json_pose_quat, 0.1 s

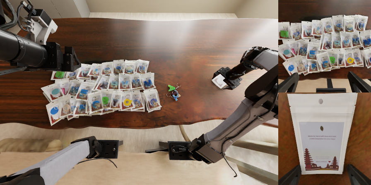R 386 -491 19, 9 -4 -100, -82 -57 -5, 86. L 273 277 310, 47 1 -88, 0 -100 0, 92. Camera 53 21 567, 42 1 -91, 2 -100 0
{"right": {"position": [0.386, -0.491, 0.019], "rotation": [0.002, -0.884, 0.465, -0.049], "gripper": 0.086}, "left": {"position": [0.273, 0.277, 0.310], "rotation": [0.002, -0.970, -0.002, -0.244], "gripper": 0.092}}

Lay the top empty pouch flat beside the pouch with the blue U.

{"right": {"gripper": 0.078}}
